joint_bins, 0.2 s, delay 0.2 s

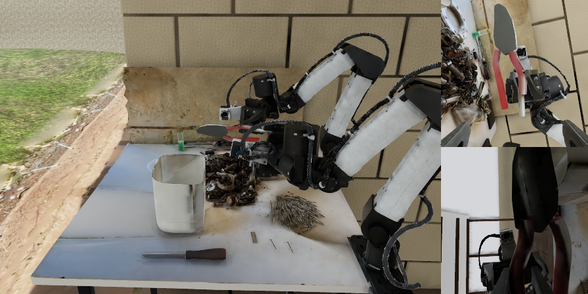R joints -1 70 28 30 -63 77, 299 -81 212, 44 89 -9, 0 -10 -99, 21. L joints -19 70 17 52 47 -78, 256 9 203, 40 -92 0, -18 -8 98, 91. Camera 316 879 546, 4 -92 -38, -100 -5 0

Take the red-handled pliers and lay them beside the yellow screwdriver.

132 131 125 142 130 137 0 125 135 127 139 126 123 247
